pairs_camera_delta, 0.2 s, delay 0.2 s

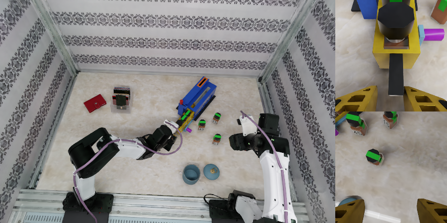R 297 115 843, -11 4 99, 98 -18 12, 50. L 15 115 1012, 44 -18 88, 80 52 -29, 24. Camera 954, 1 -53 -85

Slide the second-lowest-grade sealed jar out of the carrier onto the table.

R: position x=+0 y=+0 z=+0 rotation rx=-0.1 ry=+0.1 rz=+0.0 grip=+1 | L: position x=+19 y=-12 z=+9 rotation rx=-0.6 ry=+1.3 rz=+0.3 grip=-1
